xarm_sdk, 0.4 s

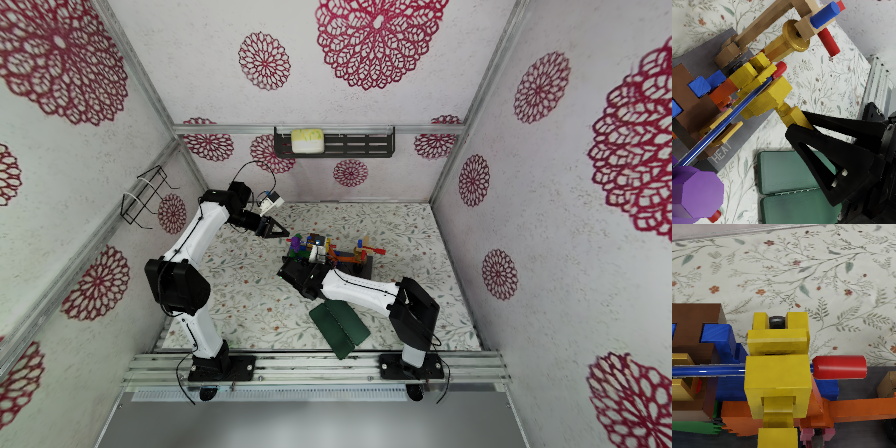R 311 -15 191, 86 -16 -49, -19 -98 -1, 14. L 352 108 273, -4 -85 -52, -69 -36 63, 40. Camera -118 -61 887, 64 -1 -77, -1 -100 0
right.set_servo_cartesian([310.8, -15.5, 190.6, -178.9, -60.6, -11.8])
right.set_gripper_position(134)
left.set_servo_cartesian([352.0, 108.2, 273.2, 129.7, -34.8, -28.0])
left.set_gripper_position(392)

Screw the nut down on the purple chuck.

right.set_servo_cartesian([311.8, -14.3, 189.6, -178.6, -61.1, -12.1])
right.set_gripper_position(235)
left.set_servo_cartesian([352.1, 108.2, 273.1, 129.7, -34.8, -28.0])
left.set_gripper_position(390)
